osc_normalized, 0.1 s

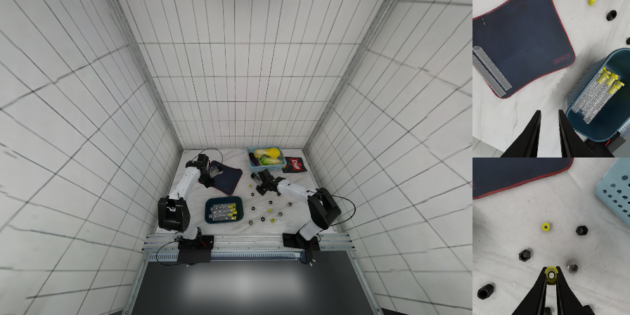R 319 -92 61, 38 23 -90, 69 -71 11, 13. L 305 228 151, 14 -23 -96, -78 -62 4, 24. Camera -126 69 923, 64 0 -76, -1 -100 0

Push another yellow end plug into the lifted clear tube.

[0.000, -0.004, -0.011, -0.052, 0.057, 0.022, 1.00, 0.074, 0.031, -0.022, 0.001, 0.001, 0.066, 0.49]
